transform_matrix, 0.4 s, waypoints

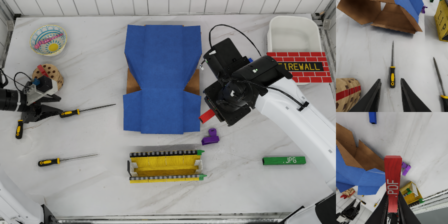R 299 -119 167, 19 13 -97, -78 -58 -23, 19. L 358 331 68, 18 -73 -66, -97 -26 2, 41. Camera -7 6 846, 40 0 -91, -1 -100 0
right matrix: 0.596 -0.781 0.188 0.299 -0.803 -0.580 0.135 -0.119 0.004 -0.231 -0.973 0.167; gripper: 0.019
left matrix: 0.187 -0.965 0.183 0.358 -0.637 -0.261 -0.725 0.331 0.748 0.019 -0.664 0.068; gripper: 0.041

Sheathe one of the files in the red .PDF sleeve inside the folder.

right matrix: 0.596 -0.781 0.188 0.299 -0.803 -0.580 0.136 -0.119 0.003 -0.232 -0.973 0.167; gripper: 0.000
left matrix: 0.154 -0.968 0.197 0.357 -0.599 -0.250 -0.761 0.324 0.786 0.000 -0.619 0.076; gripper: 0.042
